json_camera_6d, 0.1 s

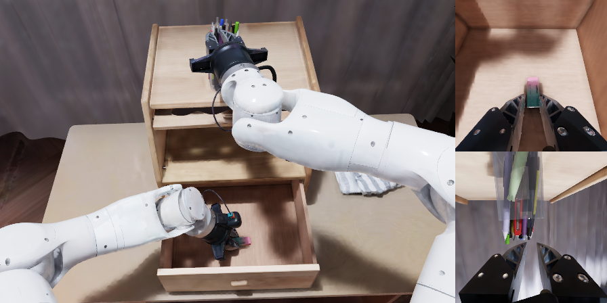R -21 -238 743, -24 -71 66, -97 18 -17, 18. L 20 243 997, 52 46 72, 9 81 -58, 20. Camera 983, -3 -58 -81
{"right": {"position": [-0.021, -0.238, 0.743], "rotation": [-0.001, 0.684, 0.729, -0.970, 0.176, -0.166], "gripper": 0.018}, "left": {"position": [0.020, 0.243, 0.997], "rotation": [0.850, -0.365, -0.380, 0.089, 0.811, -0.579], "gripper": 0.020}}

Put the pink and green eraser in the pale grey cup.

{"right": {"position": [-0.021, -0.238, 0.740], "rotation": [-0.001, 0.684, 0.729, -0.970, 0.176, -0.167], "gripper": 0.017}, "left": {"position": [0.019, 0.241, 0.994], "rotation": [0.853, -0.362, -0.375, 0.089, 0.811, -0.578], "gripper": 0.000}}
